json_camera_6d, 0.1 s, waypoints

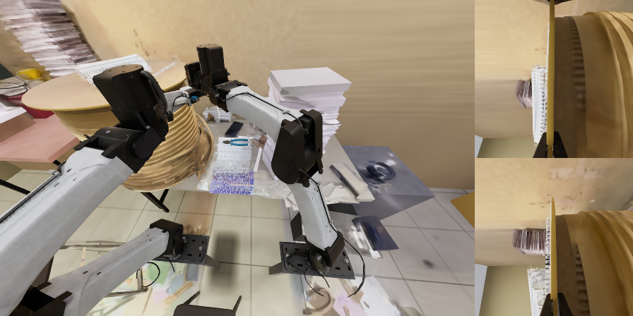R -181 -310 505, -65 -54 54, 3 68 73, 5. L -245 -190 396, -39 -67 63, 3 68 74, 5. Camera 566, -3 -67 -74
{"right": {"position": [-0.181, -0.310, 0.505], "rotation": [0.762, -0.490, 0.423, 0.032, 0.681, 0.731], "gripper": 0.005}, "left": {"position": [-0.245, -0.190, 0.396], "rotation": [0.921, -0.303, 0.243, 0.028, 0.675, 0.737], "gripper": 0.005}}

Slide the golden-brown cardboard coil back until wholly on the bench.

{"right": {"position": [-0.157, -0.335, 0.510], "rotation": [0.802, -0.452, 0.391, 0.006, 0.660, 0.751], "gripper": 0.000}, "left": {"position": [-0.216, -0.211, 0.398], "rotation": [0.952, -0.253, 0.170, 0.034, 0.642, 0.766], "gripper": 0.000}}
